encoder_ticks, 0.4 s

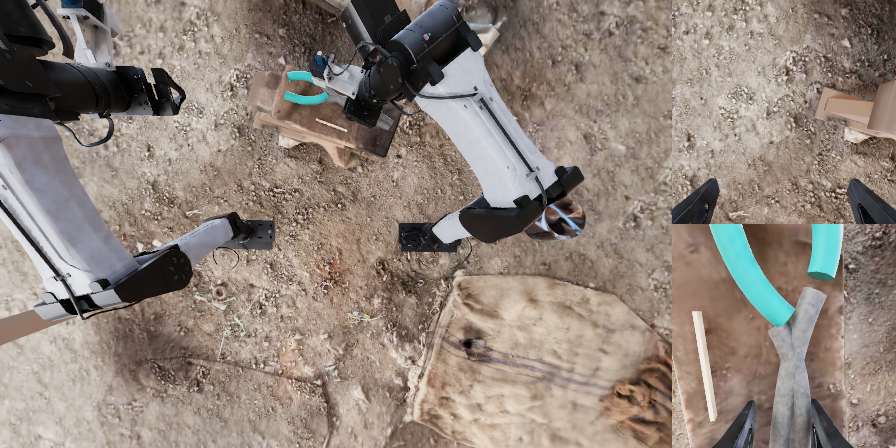R joints 40 104 109 -77 -6 -29, 292 -29 228, 17 28 -95, 93 -36 6, 40. L joints 14 75 93 -81 6 12, 272 350 304, 45 1 -89, 2 -100 0, 94. Camera 47 7 718, -3 0 -100, 2 -100 0
2507,3230,3286,1174,1983,1723,40,2208,2901,3105,1122,2119,2180,94

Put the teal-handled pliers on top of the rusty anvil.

2507,3204,3350,1100,1983,1718,40,2208,2901,3105,1122,2119,2180,95
